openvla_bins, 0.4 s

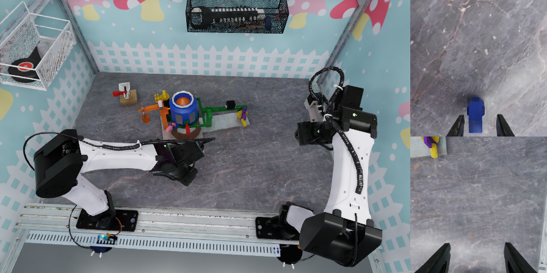R 319 -5 748, -6 8 100, 100 -7 6, 54. L -64 139 865, 21 33 92, 79 50 -35, 32. Camera 845, 1 -56 -83

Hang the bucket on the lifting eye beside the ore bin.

128 128 128 128 128 128 151 129 129 131 128 128 128 86
